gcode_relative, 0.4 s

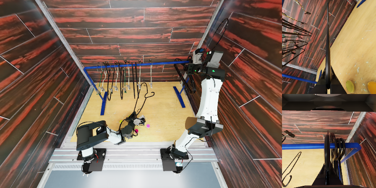R 485 -399 432, 90 8 -43, 9 -100 -1, 4. L 278 -7 131, 98 -17 -2, -10 -50 -86, 4. Camera -47 -63 796, 62 0 -79, -1 -100 0

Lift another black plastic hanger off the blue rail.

T1 G91 G1 X13.2 Y-1.2 Z-19.1 A-1.9 B1.4 C0.4 S0.2
T2 G91 G1 X0.0 Y0.0 Z0.0 A0.0 B0.0 C0.0 S0.0
